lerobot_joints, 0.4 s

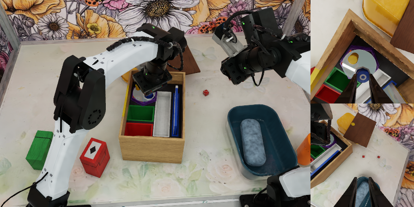R joints 20 70 70 -50 0 -16, 313 -191 246, 60 21 -77, 53 -83 19, 26. L joints -43 128 118 -77 -14 -73, 354 28 117, 20 13 -97, 50 -87 -2, 26. Camera -240 47 813, 61 -4 -79, -6 -100 0
{"right_j1.pos": 19.6, "right_j2.pos": 70.1, "right_j3.pos": 70.0, "right_j4.pos": -49.9, "right_j5.pos": -0.1, "right_j6.pos": -16.5, "right_grip.pos": 28, "left_j1.pos": -43.1, "left_j2.pos": 127.7, "left_j3.pos": 117.6, "left_j4.pos": -76.7, "left_j5.pos": -13.7, "left_j6.pos": -72.5, "left_grip.pos": 28}

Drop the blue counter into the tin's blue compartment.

{"right_j1.pos": 19.6, "right_j2.pos": 70.1, "right_j3.pos": 70.0, "right_j4.pos": -49.9, "right_j5.pos": -0.1, "right_j6.pos": -16.5, "right_grip.pos": 28, "left_j1.pos": -43.3, "left_j2.pos": 126.3, "left_j3.pos": 117.9, "left_j4.pos": -77.0, "left_j5.pos": -14.6, "left_j6.pos": -72.6, "left_grip.pos": 0}
